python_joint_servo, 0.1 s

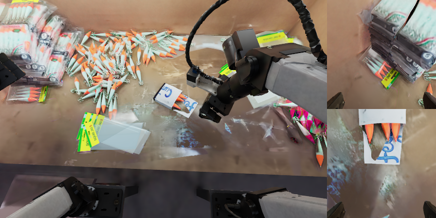R joints 14 88 60 -50 -13 -46, 286 -124 94, 14 26 -95, 87 -49 -1, 93. L joints 34 72 52 -19 -11 -8, 293 468 204, 53 59 -61, 74 -67 -1, 92. Camera 56 -1 549, 42 4 -91, 4 -100 -2
right.servo_j([0.237, 1.543, 1.039, -0.867, -0.225, -0.804])
right.gripper.move(0.093)
left.servo_j([0.596, 1.257, 0.912, -0.332, -0.197, -0.143])
left.gripper.move(0.092)

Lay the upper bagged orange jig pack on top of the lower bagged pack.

left.servo_j([0.560, 1.292, 0.827, -0.211, -0.375, -0.283])
left.gripper.move(0.093)
